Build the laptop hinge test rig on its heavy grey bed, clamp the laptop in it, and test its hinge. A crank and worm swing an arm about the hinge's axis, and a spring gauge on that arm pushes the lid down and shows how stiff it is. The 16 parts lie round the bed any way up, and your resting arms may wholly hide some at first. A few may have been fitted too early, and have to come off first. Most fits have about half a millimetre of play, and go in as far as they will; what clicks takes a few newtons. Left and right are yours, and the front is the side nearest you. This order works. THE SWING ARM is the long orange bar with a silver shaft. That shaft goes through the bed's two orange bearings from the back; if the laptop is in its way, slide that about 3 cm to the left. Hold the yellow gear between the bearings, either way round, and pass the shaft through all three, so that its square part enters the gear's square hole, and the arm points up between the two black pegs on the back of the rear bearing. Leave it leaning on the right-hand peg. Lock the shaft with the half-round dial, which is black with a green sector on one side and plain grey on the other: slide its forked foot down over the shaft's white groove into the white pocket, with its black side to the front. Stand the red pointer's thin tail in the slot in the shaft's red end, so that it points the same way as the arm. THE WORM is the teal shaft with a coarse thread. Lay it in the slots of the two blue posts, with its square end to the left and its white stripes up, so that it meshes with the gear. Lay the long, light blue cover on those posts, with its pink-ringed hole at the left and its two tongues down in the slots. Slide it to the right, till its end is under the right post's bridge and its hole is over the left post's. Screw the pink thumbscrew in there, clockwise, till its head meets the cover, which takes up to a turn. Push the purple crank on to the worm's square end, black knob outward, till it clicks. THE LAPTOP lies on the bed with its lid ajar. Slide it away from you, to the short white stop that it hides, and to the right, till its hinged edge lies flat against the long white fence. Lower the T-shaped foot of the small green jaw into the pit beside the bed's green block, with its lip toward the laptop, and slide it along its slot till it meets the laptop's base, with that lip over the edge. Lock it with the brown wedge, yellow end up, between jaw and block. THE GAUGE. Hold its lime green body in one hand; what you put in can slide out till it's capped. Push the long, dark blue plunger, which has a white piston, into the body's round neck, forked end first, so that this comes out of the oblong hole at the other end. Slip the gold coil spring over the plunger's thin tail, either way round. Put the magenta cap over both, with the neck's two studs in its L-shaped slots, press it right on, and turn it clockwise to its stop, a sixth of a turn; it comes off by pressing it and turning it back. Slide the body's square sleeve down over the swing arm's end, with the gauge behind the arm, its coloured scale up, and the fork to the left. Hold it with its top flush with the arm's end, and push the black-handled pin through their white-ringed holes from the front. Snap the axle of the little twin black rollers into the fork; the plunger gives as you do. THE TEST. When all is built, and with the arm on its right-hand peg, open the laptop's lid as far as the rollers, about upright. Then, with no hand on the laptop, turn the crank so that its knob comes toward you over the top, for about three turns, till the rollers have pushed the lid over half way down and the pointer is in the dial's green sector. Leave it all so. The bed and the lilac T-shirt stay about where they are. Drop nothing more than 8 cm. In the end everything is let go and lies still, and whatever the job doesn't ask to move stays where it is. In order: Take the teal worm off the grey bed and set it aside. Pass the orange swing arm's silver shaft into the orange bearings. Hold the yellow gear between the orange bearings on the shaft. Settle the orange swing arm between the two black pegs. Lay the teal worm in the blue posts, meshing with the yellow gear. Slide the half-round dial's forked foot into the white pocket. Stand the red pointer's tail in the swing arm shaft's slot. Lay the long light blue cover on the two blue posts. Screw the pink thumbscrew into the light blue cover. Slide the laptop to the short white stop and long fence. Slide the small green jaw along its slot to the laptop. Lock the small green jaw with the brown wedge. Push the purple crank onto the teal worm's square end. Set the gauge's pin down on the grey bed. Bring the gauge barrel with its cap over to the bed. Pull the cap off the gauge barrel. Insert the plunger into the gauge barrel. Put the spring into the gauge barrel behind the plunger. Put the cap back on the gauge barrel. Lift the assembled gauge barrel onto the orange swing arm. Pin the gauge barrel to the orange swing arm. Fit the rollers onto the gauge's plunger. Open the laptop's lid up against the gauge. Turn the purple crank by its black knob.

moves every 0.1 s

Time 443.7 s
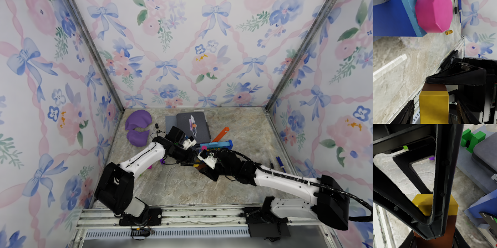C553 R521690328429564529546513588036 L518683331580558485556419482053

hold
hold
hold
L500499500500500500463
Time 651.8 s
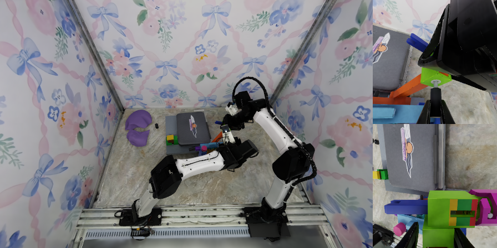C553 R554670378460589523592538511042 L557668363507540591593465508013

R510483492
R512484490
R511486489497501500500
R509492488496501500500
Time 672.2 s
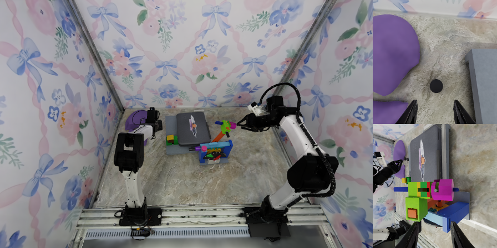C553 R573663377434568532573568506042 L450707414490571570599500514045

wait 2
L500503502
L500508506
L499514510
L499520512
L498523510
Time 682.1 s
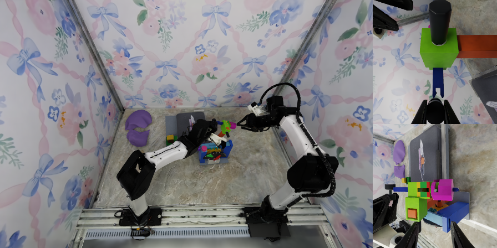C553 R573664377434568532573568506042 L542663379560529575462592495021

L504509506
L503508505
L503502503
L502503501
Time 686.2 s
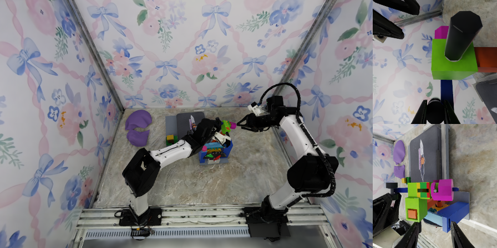C553 R573664377434568532573568506042 L547662381560528575463593495021

L510520503498499502490
L510520503
L511520503
L511520503
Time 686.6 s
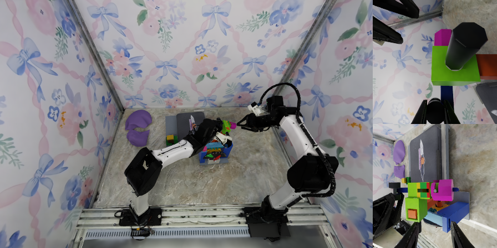C553 R573664377434568532573568506042 L549663381560528575463593495021

L511520503
L511520503
L511520503
L510520503
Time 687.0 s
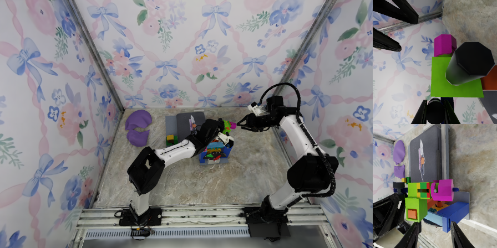C553 R573664377434568532573568506042 L551664381560528575463593495021

L510520503
L511520503
L510520503
L508519503
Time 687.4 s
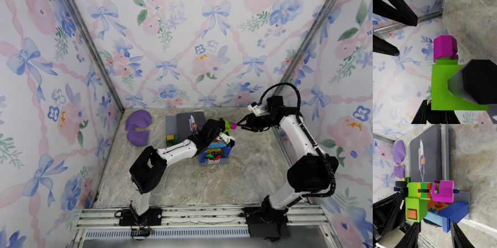C553 R573664377434568532573568506042 L553664382559528576463593495021

L508519501
L508519501
L508519501
L508519501
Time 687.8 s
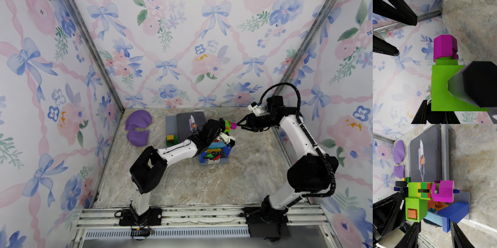C553 R573664377434568532573568506042 L553664382558528576462592495021

L500500500500500500490
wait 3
L496500501
L491498502499500501490
L487497501499501502490
L485496500498502502490
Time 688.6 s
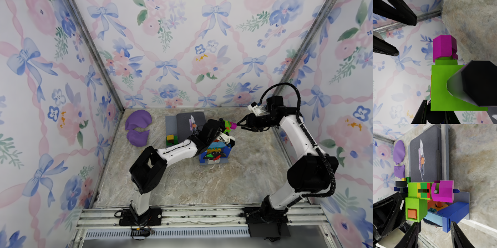C553 R573664377434568532573568506042 L552664382559529576462592494021

L482494498
L477492498
L473490499
L474492498
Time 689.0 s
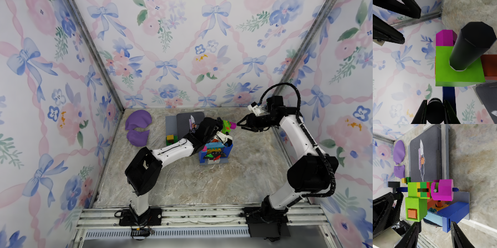C553 R573664377434568532573568506043 L548662381560529575463593494021

L479495499
L482502499
L484507499
L485509499500500503490
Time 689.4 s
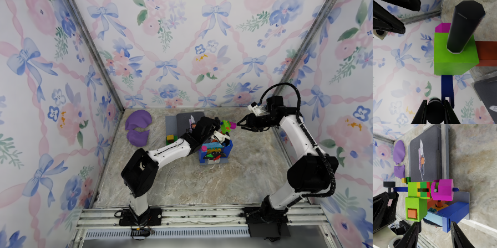C553 R573664377434568532573568506043 L545662381560530574462592493021

L488507498
L492504498
L493506498
L494507498
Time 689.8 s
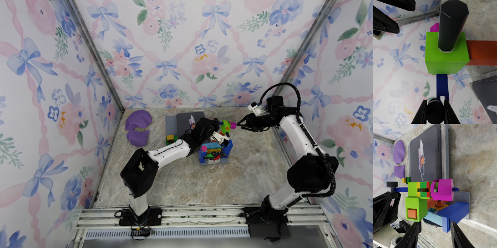C553 R573664377434568532573568506043 L545663381560530574463592493021

L494507498
L493506499
L493507499
L492507499
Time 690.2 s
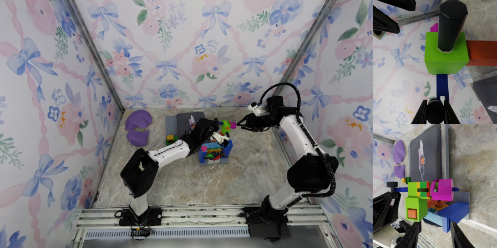C553 R573664377434568532573568506043 L545663381560529575463593494021

L494506499
L495505499
L497504499
L498501500
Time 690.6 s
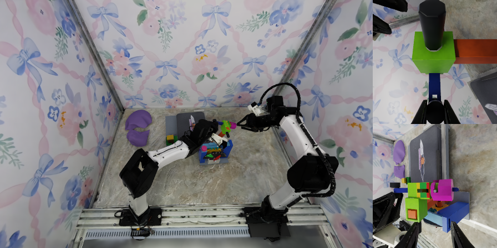C553 R573664377434568532573568506043 L543665380559530574461592494021

L499498500
L499498500
L499497500
L500497500
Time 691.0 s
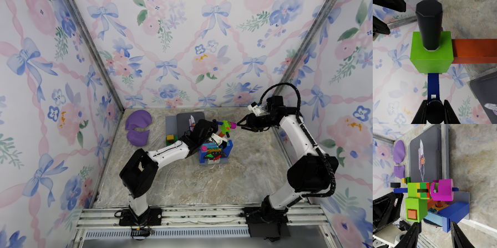C553 R573664377434568532573568506043 L543665380559531574460592494021

L500497500
L500497500
L500497500
L500497500
L500498501
L501498501
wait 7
L501498501
L501497501
L502497501
L503498501
L503499501
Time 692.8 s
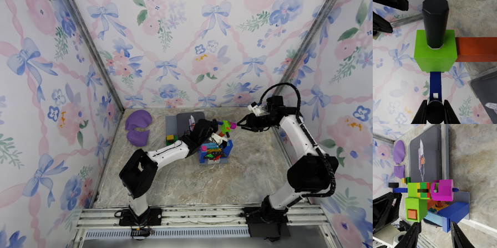C553 R573664377434568532573568506043 L543664380559530575461592494021

L503501502
L504502502
L504503502
L504505502
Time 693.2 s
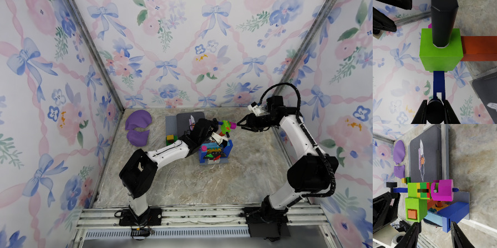C553 R573664377434568532573568506043 L543663380559530575461592494021

L504507503
L504507502
L504507502
L504508502
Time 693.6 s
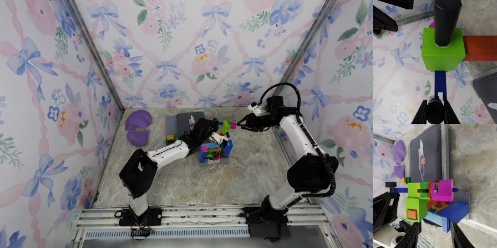C553 R573664377434568532573568506043 L543663381559529575461592495021

L504508502
L504508502
L504509502
L503509501
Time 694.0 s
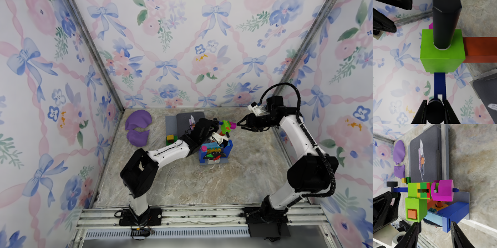C553 R573664377434568532573568506043 L544664381559530575461592494021

L502506500
L501502500
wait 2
L501501500
L501502500
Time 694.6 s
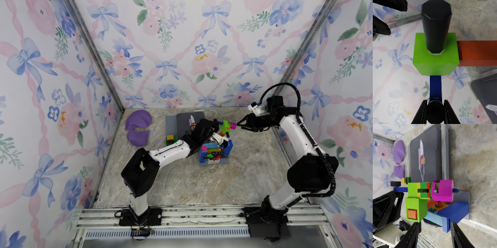C553 R573664377434568532573568506043 L544665381559531575461592494021

L502503499
L504504499500501500490
L505505498
L507505498500502500490
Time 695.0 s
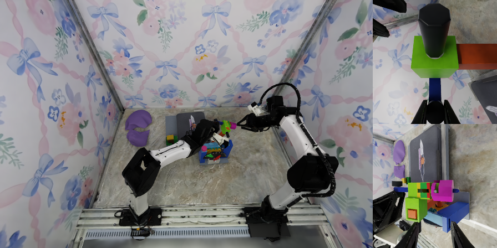C553 R573664377434568532573568506043 L545665381559530575461592494021

L508506497
L510507496499503501490
L510507496499503501490
L510508495498503501490
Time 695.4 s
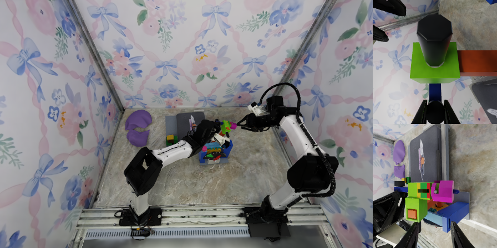C553 R573664377434568532573568506043 L547666381559530575461592494021

L511509494498503501490
L511509494498503502490
L512510494498504502490
L512511493498504502490
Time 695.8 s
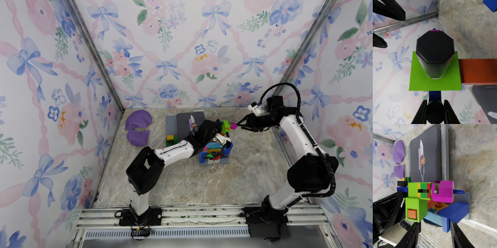C553 R573664377434568532573568506043 L549667382559530575461592494021

L513512492497504502490
L512511492498504502490
L510510492497504502490
L508510491497505502490
